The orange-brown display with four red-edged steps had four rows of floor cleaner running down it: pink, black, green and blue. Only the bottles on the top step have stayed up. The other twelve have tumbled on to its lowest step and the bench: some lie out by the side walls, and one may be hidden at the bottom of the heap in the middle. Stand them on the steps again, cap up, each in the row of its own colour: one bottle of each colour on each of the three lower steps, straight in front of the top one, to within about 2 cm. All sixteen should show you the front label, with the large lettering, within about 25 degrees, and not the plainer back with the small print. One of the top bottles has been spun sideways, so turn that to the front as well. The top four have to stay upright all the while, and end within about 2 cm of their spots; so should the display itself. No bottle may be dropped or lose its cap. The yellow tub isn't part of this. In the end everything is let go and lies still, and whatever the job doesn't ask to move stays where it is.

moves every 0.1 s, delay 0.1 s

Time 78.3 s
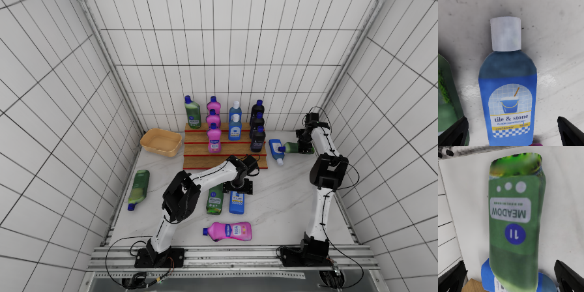C550 R619705418509593536498537407092 L523712344507600506599494488091

hold
hold
R501500499501500499500 L500507501499500501500
R501500498502500499500 L500515500497500503500
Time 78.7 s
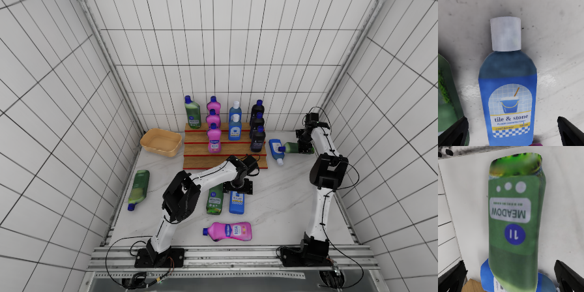C550 R619705418510593536499537407092 L523712344507600506599494488091

R501509500 L499525500496500505500
R502511504504501500500 L498531499495499506500
R504510513505501499500 L497531498495499506500
R505514517504501499500 L498527499496499505500
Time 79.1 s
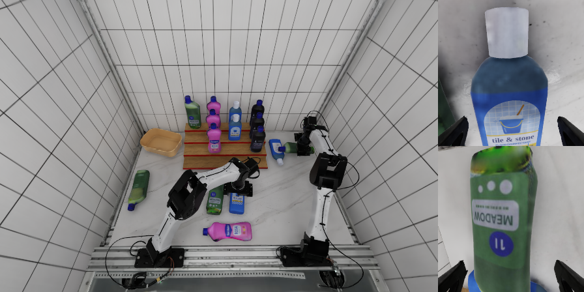C550 R619712417509593534499535406092 L522721344501600500599499488091

R504512515503501500500 L499516500498499502500
R504518513 L500509501499499501500
R503518510 L500505501499499501500
R504512511 L499505500
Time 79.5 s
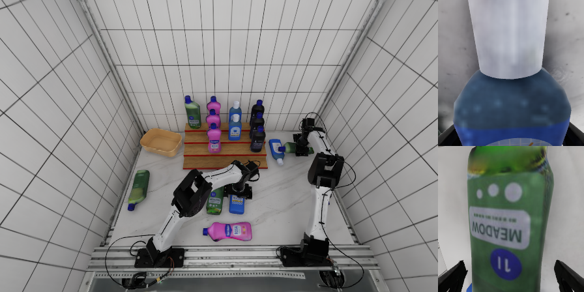C550 R620718421509593534499535406092 L522726344499600499599501488091

R503509510 L498506499
R504507509 L497505498
R504506509502501500500 L497503499
R504506509 L497503499
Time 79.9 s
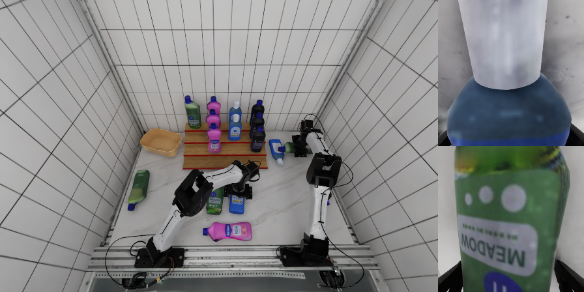C550 R620721422509593535499535406092 L523727344498600498599502488091

R503505506 L497503499
R502506501 L497503499499499501466
R502506500 L497503499499499501466
R502506500 L497503499499499501480
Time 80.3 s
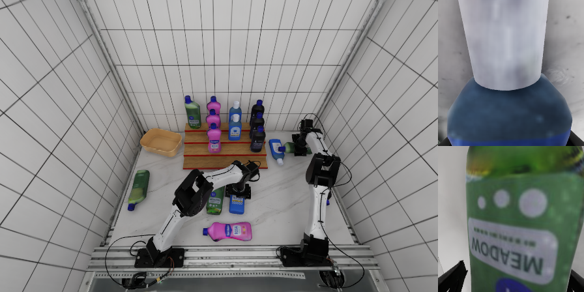C550 R621721424510593536499536407092 L522727344498600498599502488073

R502506500 L498503498498500501485
R502506500 L498503498499500501485
R502506500 L498502498499500501485
R502506500 L499499498
R502506500 L499496499
R502506500 L499494499
R502506500 L499492499
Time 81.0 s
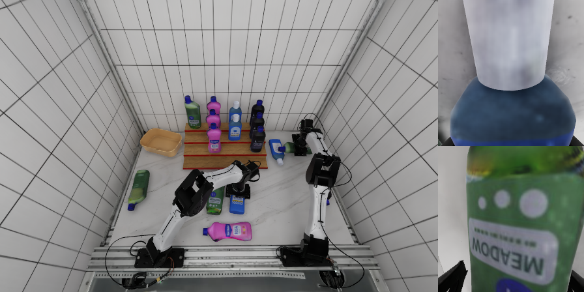C550 R621721424510593536499537407092 L522727344497600498599502488073

R501506499 L499492499
R501506499 L500492499
R500506498 L499492499
R500506498 L499492499
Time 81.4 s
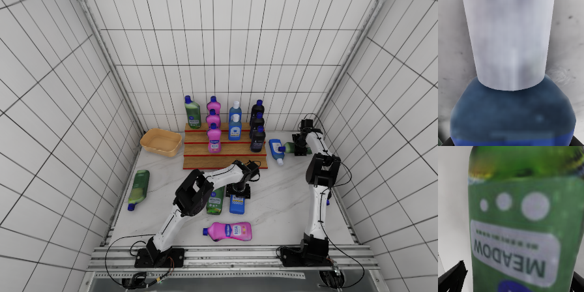C550 R621721425510592537498537407092 L522727344497600498599503488073

R500506498 L499492499
R500506498 L500492499
R500506498 L500493499
R500506498 L500493500
R500506498 L502494502
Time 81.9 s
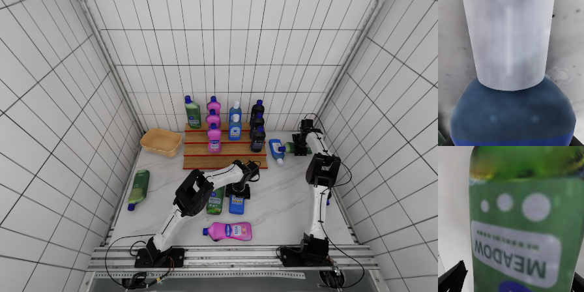C550 R621721425510592537498537407092 L521726343495600496599504488073

R500506498 L503494503
R500506498 L504494503501500497490
R500506498 L503495502
R500506498 L503496502
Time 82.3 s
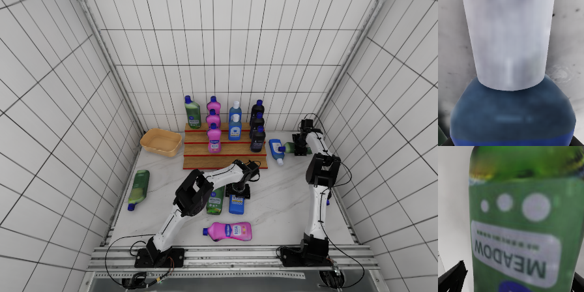C550 R621721425510592537498537407092 L522726344496600496599504488073

R500506498 L503496502
R500506498 L503496501
R500506498 L503496501
R500506498 L502496501
R500506498 L501496501
R500506498 L501496501
R500506498 L500497500
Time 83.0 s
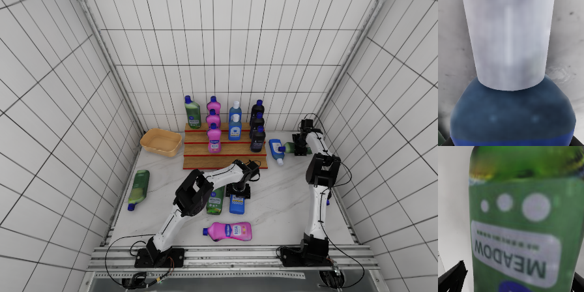C550 R621721425510592537498537407092 L522726344496600497599503488073

R500506498 L500497500
R500506498 L500497500
R500506498 L500498500
R500506498
R500506498
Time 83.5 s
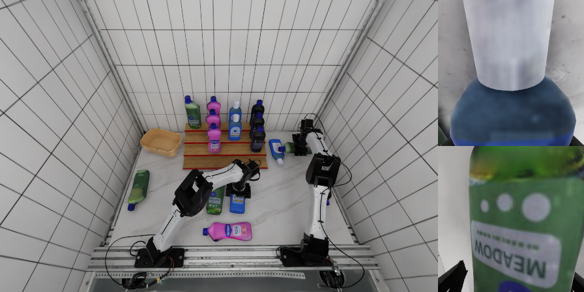C550 R621721425510592537498537407092 L523725344497600497599502488073

R500506498498500500467 L500491500
R500506498498500500468 L500481500501500500490
R499503498499500500483 L501467501
R499500499499500500487 L501457501502500499490
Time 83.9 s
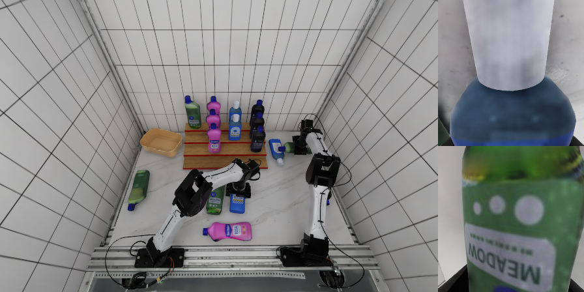C550 R621721424510593536498537407074 L523722344497600497599502488073

R499496499500500500487 L500453506505500498490
R499491499501500500487 L497455508508500499490
R499482500503500499490 L495462515514499500490
R499473501504500499490 L496468524520499501490
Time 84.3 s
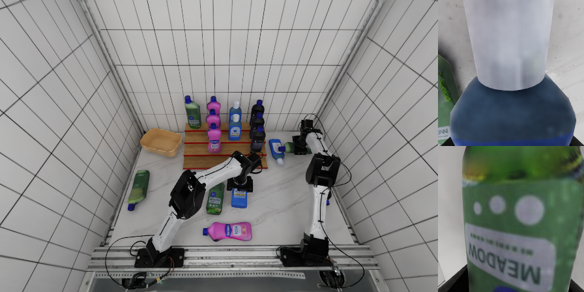C550 R621721424510593536498537407073 L524707347502600504599498489073

R499461501506500499490 L497473533524498501490
R499449501508500498490 L500476538527498500490
R499438501510500498490 L502479542529497499490
R499426501512500497490 L502480544531497499490
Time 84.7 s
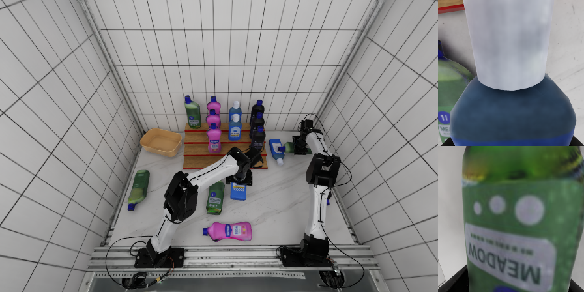C550 R621721424510593536497537407073 L523699355503597525599499490073

R499426503512499497490 L503487534524498500490
R499427505513499497490 L504491525517498500490
R499428508514499496490 L505494517511499500490
R500427510515499496490 L505496512508499500490
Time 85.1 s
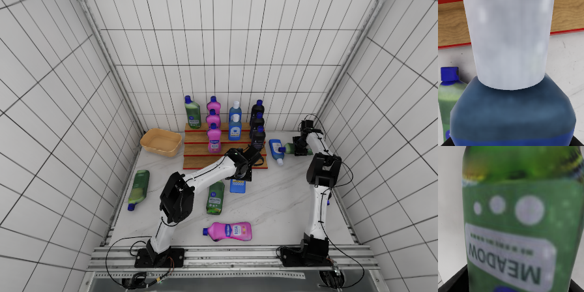C550 R621721422510594534497534406073 L523696361503592539600501491073

R500427512515499496490 L504498510507499500490
R500427513516499496490 L504498510507499500490
R500429513515499496490 L503498509505499500490
R498424508515493496490 L502493518511499500490
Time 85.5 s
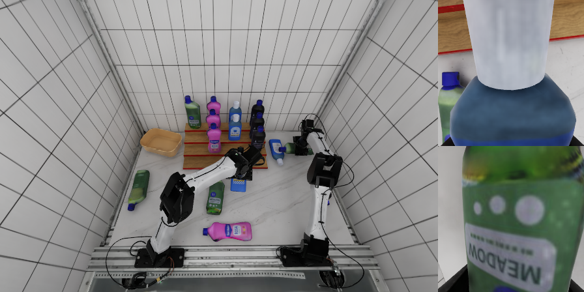C550 R621717422510593536497537407073 L523695363503590543600501491073

R496426501513488496490 L501487528518498499490
R492439493509480496490 L502482538524497499490
R486456486505475497490 L502476543527496498490
R484474482501472498490 L503470549529496497490
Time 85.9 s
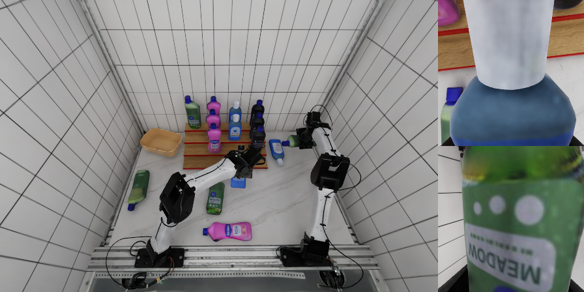C550 R620700422510588546509545411073 L524695369502583555600503492073

R484484480499470498490 L503468551530496497490
R483486480500469499490 L502467552530496497490
R482483480501469499490 L500466554531495497490
R481479480503468499490 L499467555531494498490
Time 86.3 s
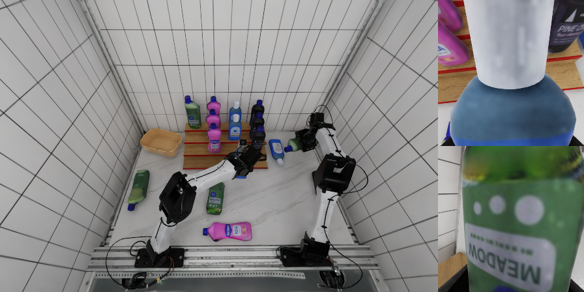C550 R617700415500591542533540414073 L526689381502567574600504493073

R480477481504468499490 L500469555531493498490
R479478480505468500490 L501473555531493498490
R478481479504468500490 L501482555531493498490
R477485477504467501490 L499491550528494499490
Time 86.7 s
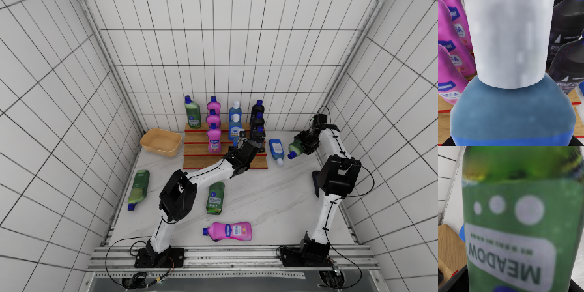C550 R613697408490591539559537428073 L526677397499540592600503499073

R477487476504467501490 L498494545525495499490
R476489474504467502490 L498492537522496498490
R476489473504468502490 L499489531520498496490
R475489473504468502490 L499490526517499495490
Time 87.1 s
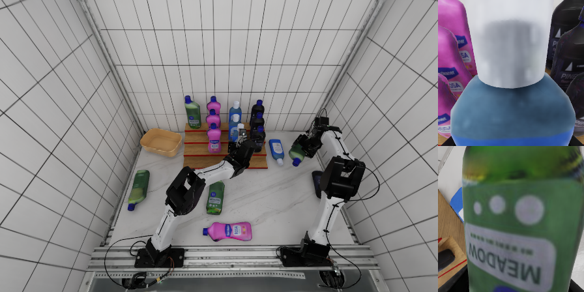C550 R609697402482592535576535445073 L525678407495524597600505504073

R475489473504467503490 L499493523515500495490
R474491472504467503490 L499499522514501496490
R473493470503467504490 L499503522513502497490
R473495468502468504490 L499505521513504497490
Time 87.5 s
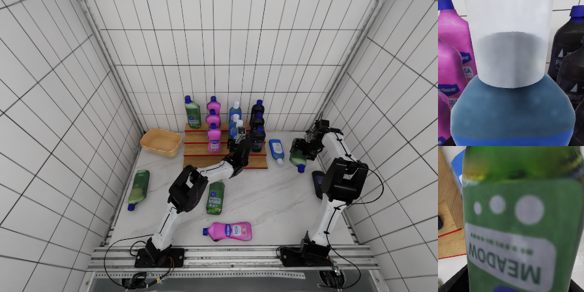C550 R605698394476592529589533470073 L524675412494512599600503506073

R472496467501468505490 L500506519512506497490
R471497467501468505490 L502504514510506497490
R471497466501468506490 L505502510508506497490
R470498465500468506490 L507501506506505497490
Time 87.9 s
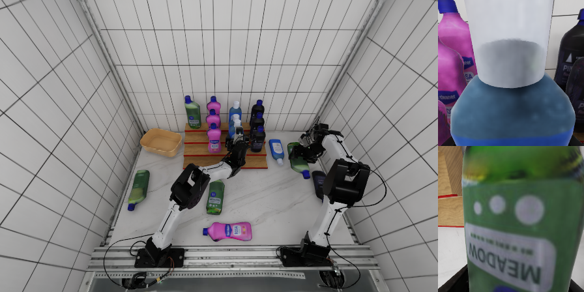C550 R601700385471594520596530499073 L521676416494504600600503506073

R468497464500468506490 L508502505505505497490
R467498464499468507490 L508504505504505497490
R467498462499468507490 L508505505503505497490
R468498462498468507490 L506505505502504498490
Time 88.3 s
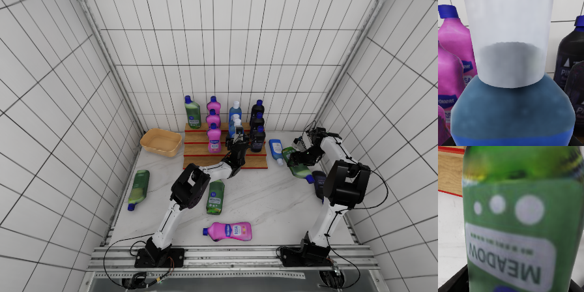C550 R597701379469594513593528523073 L522675417495502600600502504073

R469499460497468507490 L504502504502503498490
R470499460497469507490 L501496503502501498490
R471499459496469506490 L499492502502500498490
R473499457495469506490 L499493501
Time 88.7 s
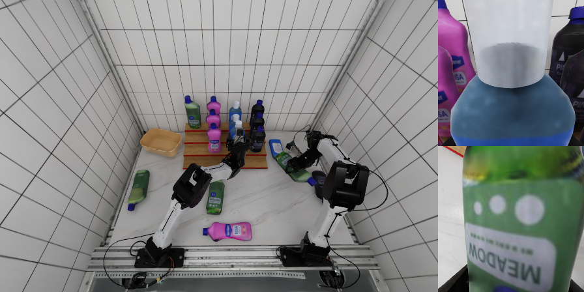C550 R592703371468595503581526553073 L524678418499501600600501501073

R473499456494469506490 L499494500
R474500455494470506490 L500495500
R475500453493470506490 L500495500
R476500452492470506490 L500496500
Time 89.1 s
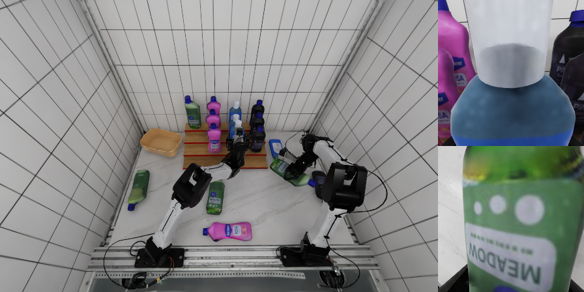C550 R588705364469595496565524572073 L523678418499501600600501501073

R477499452491471506490 L500496500
R477500451490471505490 L500496500
R478500450490471505490 L500496500
R478499449489471505490 L500497500
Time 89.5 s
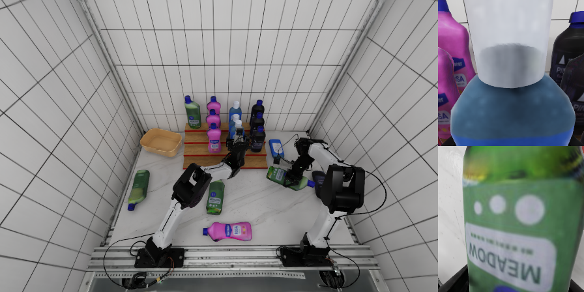C550 R583706357473596487542523588073 L524677418499500600600501501073

R480499448488471505490
R481499447487471504490
R482499446487472504490
R483499445486472503490
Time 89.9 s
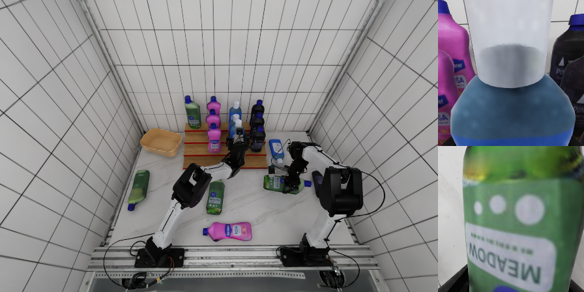C550 R578708349481596480511523597073 L524677418499500600600500501073

R485499444486472503490
R486499445485472502490
R487499444485472502490
R488499445485473501490
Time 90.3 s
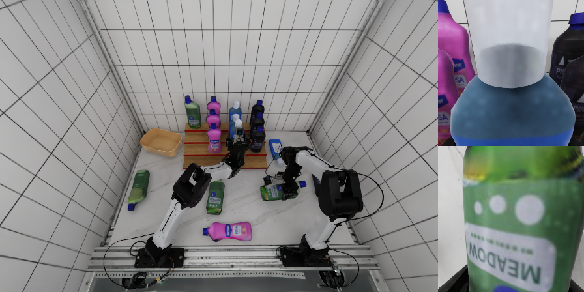C550 R574710341489596474484524596073 L524677418499501600600501501073

R490499444484473501490
R492499446485473500490
R493500447485473499490
R495499450485476499490
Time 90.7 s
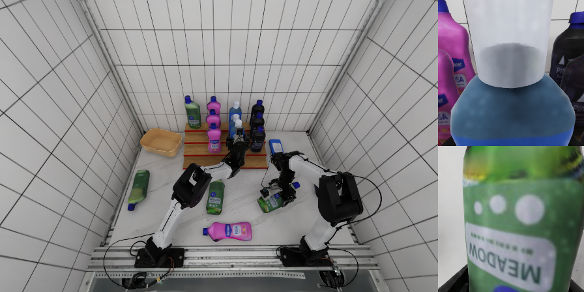C550 R570711332499596471458526587073 L524677418499501600600501501073

R497498453485479499490
R500498456485483499490
R501498457485485498490
R503496460485489498490
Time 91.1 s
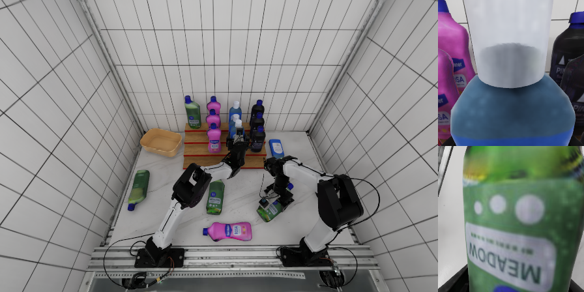C550 R568712328504595471443526578073 L524677418499501600600501501073

R504496461485491497490
R505496462485492497490
R505496460485491497490
R504496459484490497490
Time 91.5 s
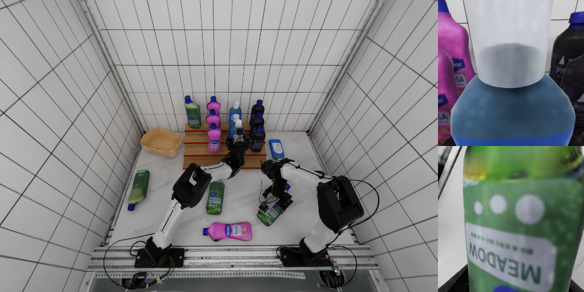C550 R566713325508595471434527570073 L524677418499501600600501501073

R505496460484490496490
R506495462484493496490
R509495465485496496490
R510495467485498496490
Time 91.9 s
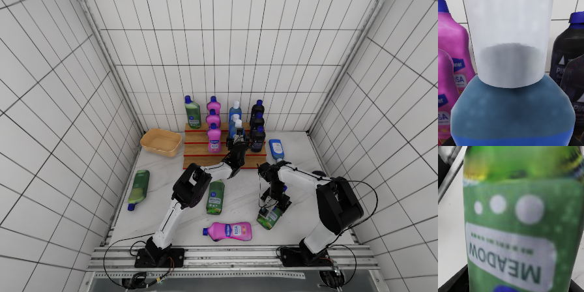C550 R565713323510595472429527565073 L524677418499501600600501501073

R510494467485499496490
R510494467485500496490
R510494467485500496490
R509494469485500496490
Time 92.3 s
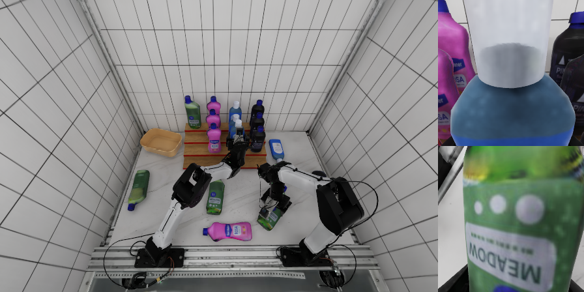C550 R565714322511595471428528564073 L524677418499501600600501501073

R507492473486500496490
R506492477488500497490
R506493481490500497490
R506495485492501497490
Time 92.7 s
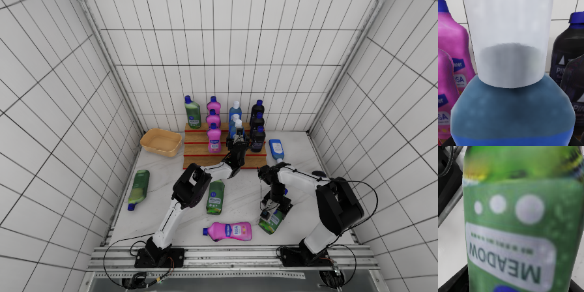C550 R566713318511593465428532562073 L524677418499501600600501501073

R505496489494501497490
R504498493496500498490
R503500496
R502501499
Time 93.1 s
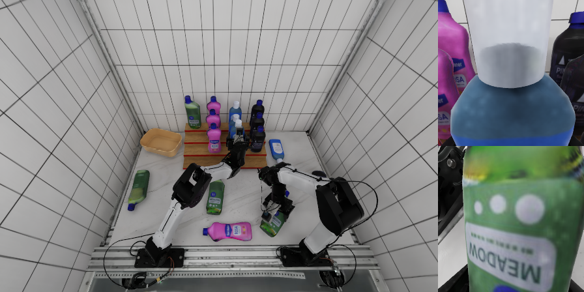C550 R567712315513591460429537560073 L524677418499501600600501501073

hold
hold
R501501500502500502490
R500501500504500504490
R499506500508500509490
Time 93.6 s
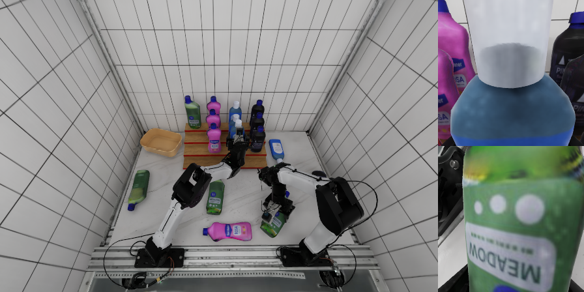C550 R568712314514590458429538559073 L524677418499501600600501501073

R496510503514500514490
R495518507516500515490
R493525511515500515490
R490526516513500511490
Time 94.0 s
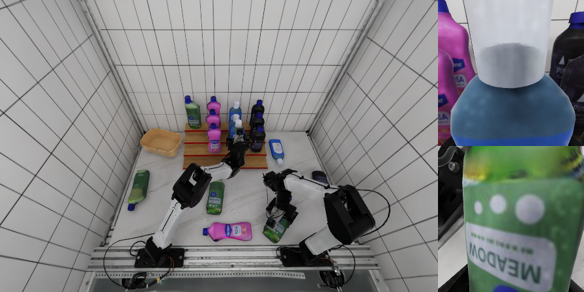C550 R569716309506593464426528561073 L524677418499501600600501501073

R489524519511500509490
R489515521511500507490
R490510520509501506490
R492507517507501504490 L499505504501501500490
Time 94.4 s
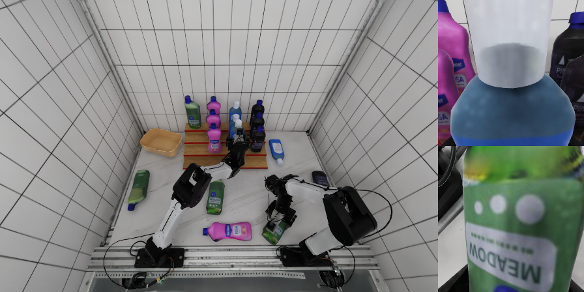C550 R569721310502595468424522562073 L524677418499501600600501501073

R493506515506501504490 L499510508
R494505513506501503520 L498521512501502499490
R494505513506501503520 L498534516501503500490
R495505513506501503515 L499549514
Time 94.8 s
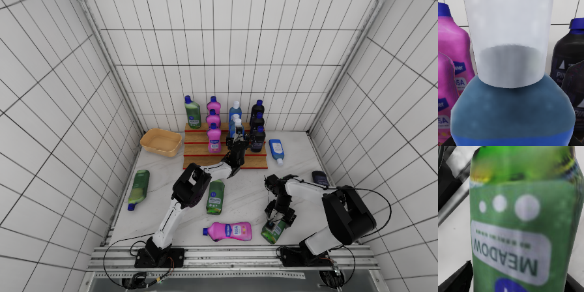C550 R568722311501595469424521562084 L523675419499498600600499501073

R496505513506501503500 L501564510497502502490
R496500514506501503500 L503563505496502504490
R496496515506501502500 L505554501497503503490
R495486517506501502500 L503544500497503503490
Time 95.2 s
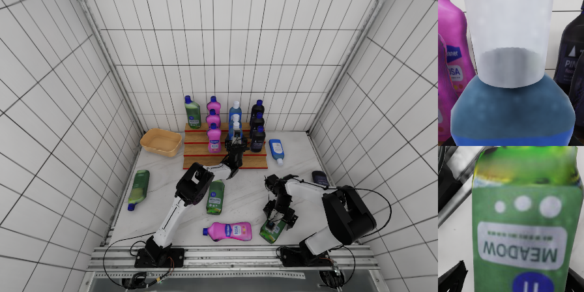C550 R568722311501595468424521562092 L522685422499498600600499501073

R495478520506501502500 L502541499496502504490
R496470522507501503500 L501545498494502505490
R497465521507501503500 L500552498492502507490
R499464518506500502500 L500554498491502507520
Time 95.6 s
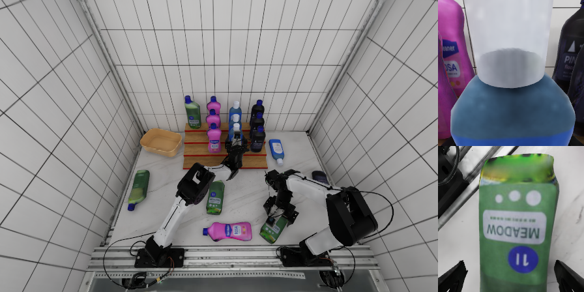C550 R567715314500595469425521562092 L523686422500498600600498500073

R499464516505500502500 L500556498491501508520
R500467520505506501500 L500556497490501508516
R501468525505512501500 L500562498488501510500
R502475531507519501500 L500561494488501510500
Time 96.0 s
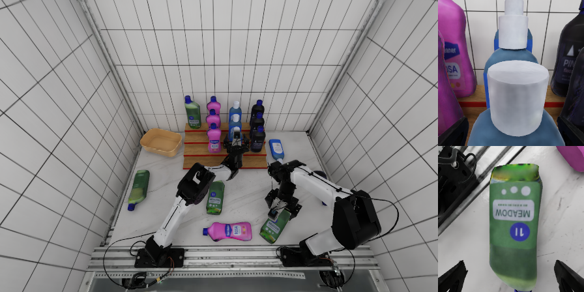C550 R568701318498595470426519565092 L523685422500496600600496500091

R502483535507524500500 L500558490488501510500
R502493538506527499500 L500553482489501509500
R502498542506528499500 L497549475490501509500
R502500545508529500500 L499537467492501507500
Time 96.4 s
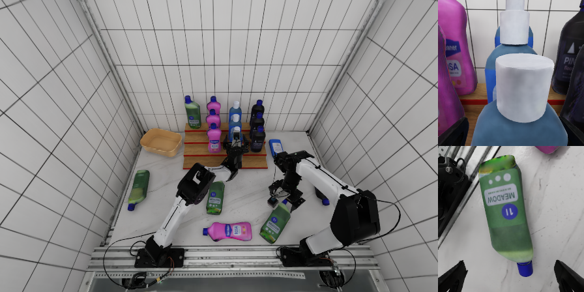C550 R569696326493596472444519580092 L522689420500497600600498500091

R503501547509530500500 L501521463495501505500
R504502549510530500500 L500513463496500503500
R504503553510530500500 L499514464496500503500
R504505556511530500500 L500522463493501506500
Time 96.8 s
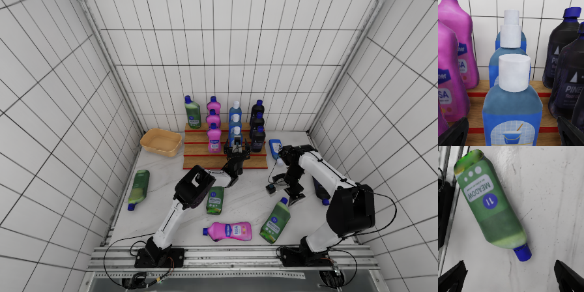C550 R572695333489596475465520592092 L523683410501494600600494498091

R505505559511530500500 L502529461490502508500
R505506560512531500500 L508538459485505512500
R506506562512531500500 L514542458481507514500
R506507563512531501500 L516551458477509517500
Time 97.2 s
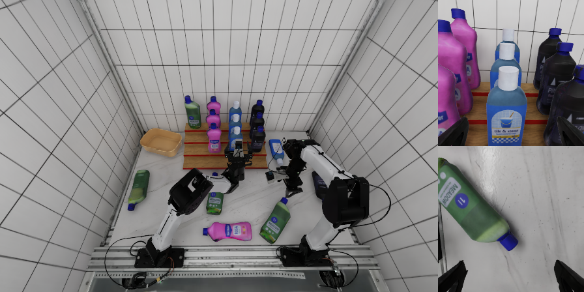C550 R574696343485597480492519598092 L525676399504493600600492495091

R507507564512531501500 L516560458474510520500
R505506552512523501500 L508565470477507520500
R505506552512523500500 L508571469476508521500
R502504543511516500500 L503570478479506519500
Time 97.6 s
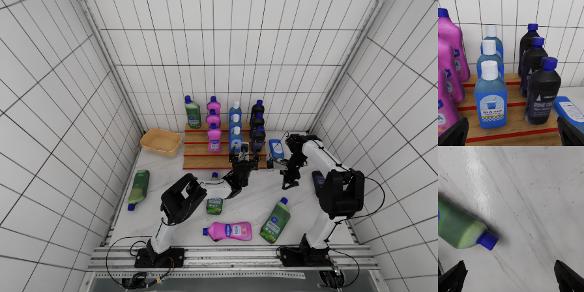C550 R577697354482597486517518597092 L531674388513503599599495487091

R504505552512520500500 L505570470477508520500
R507507557512524500500 L509567462476511520500
R510508563512528500500 L512567453474513520500
R508506554512522500500 L507564463478510519500
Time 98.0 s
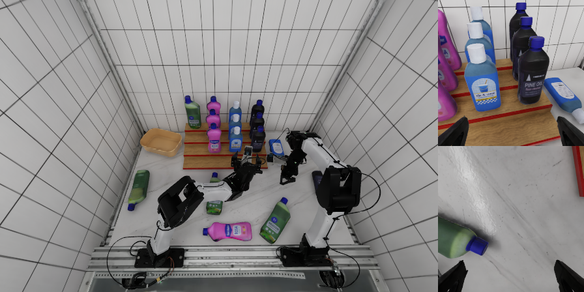C550 R578699363481598491537516591092 L536678379522517596598500478091

R508506554512523500500 L505567463477509519500
R508505556513525500500 L504570461475509520500
R510507564514528500500 L507568455473510520500
R511509567514530500500 L510560451473511519500
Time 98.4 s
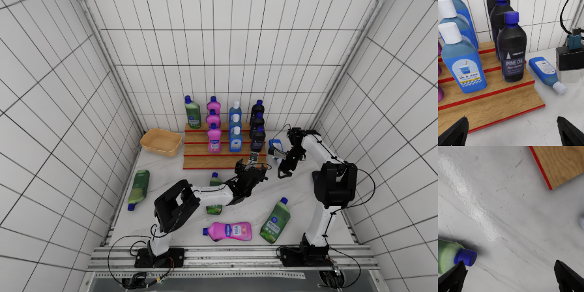C550 R580700372481598496556514582092 L541685369529533590595503468091

R512509567514531500500 L512555449474511519500
R512508568514532500500 L508556449473510520500
R513507568514532499500 L504560449473509521500
R514506568515533498500 L501562448472509522500
